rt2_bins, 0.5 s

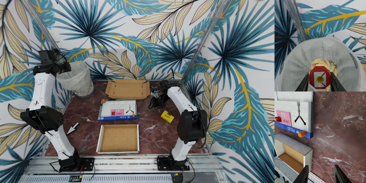R 334 -187 136, -5 47 -88, 14 -87 -47, 44. L 563 440 335, 83 21 -52, 23 -97 -2, 35. Camera -38 -64 798, 62 -1 -78, -1 -100 1

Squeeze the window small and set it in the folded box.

0 128 128 128 128 128 128 137 128 128 128 128 129 129 121
